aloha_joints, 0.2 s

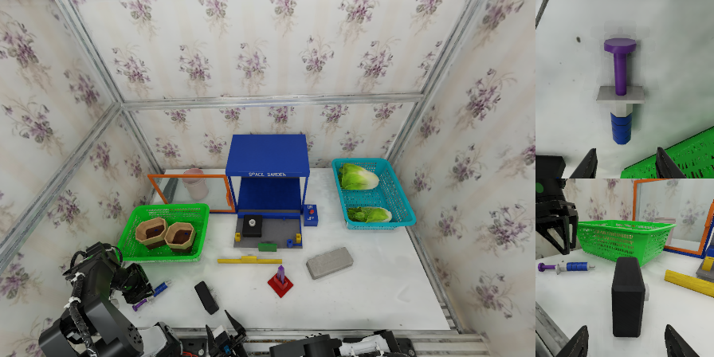R joints 100 139 56 81 63 1, 70 170 55, 81 59 0, 59 -81 2, 61. L joints 42 78 45 -58 9 -90, 168 416 65, 12 -13 -98, 74 67 0, 49. Camera -60 -4 860, 66 2 -75, 0 -100 -3
[0.725, 1.365, 0.794, -1.019, 0.164, -1.576, 0.51, 1.748, 2.423, 0.976, 1.411, 1.098, 0.018, 0.63]

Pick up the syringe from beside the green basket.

[0.694, 1.347, 0.788, -1.016, 0.163, -1.604, 0.52, 1.748, 2.423, 0.976, 1.411, 1.098, 0.018, 0.63]
